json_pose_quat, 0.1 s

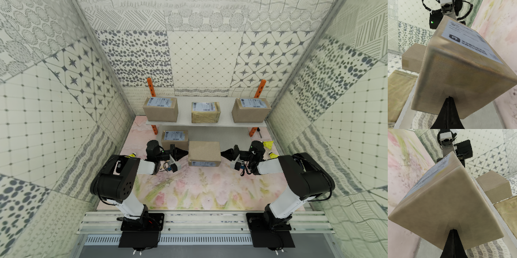R 300 -98 150, 13 99 -6, 48 -1 88, 0. L 304 96 154, 15 -99 -6, -34 0 -94, 0. Camera -36 57 783, 63 0 -77, 0 -100 0
{"right": {"position": [0.300, -0.098, 0.150], "rotation": [0.125, -0.224, -0.691, -0.675], "gripper": 0.000}, "left": {"position": [0.304, 0.096, 0.154], "rotation": [0.067, 0.180, -0.704, 0.684], "gripper": 0.000}}

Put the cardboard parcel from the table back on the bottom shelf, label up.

{"right": {"position": [0.289, -0.095, 0.144], "rotation": [0.209, -0.278, -0.672, -0.654]}, "left": {"position": [0.297, 0.079, 0.151], "rotation": [0.134, 0.217, -0.691, 0.676]}}
